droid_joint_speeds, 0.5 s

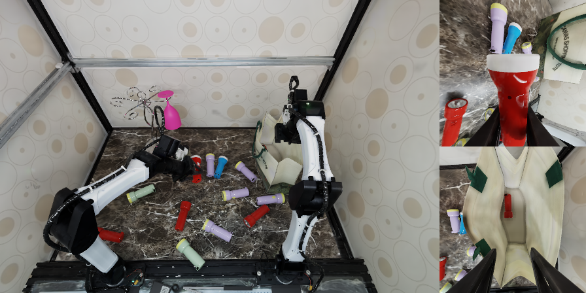R joints -3 113 131 -88 0 0, 421 -329 267, 35 -2 -94, -6 -100 0, 55. L joints -32 96 75 -33 28 -52, 328 20 171, 21 -66 -72, 13 -71 69, 34. Camera -120 -59 878, 64 -2 -77, -1 -100 1

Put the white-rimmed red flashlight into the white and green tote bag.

[0.00, 0.00, 0.00, 0.00, 0.00, 0.00, 0.43, -0.09, 0.14, -0.09, 1.00, 0.26, -0.41, 0.81]
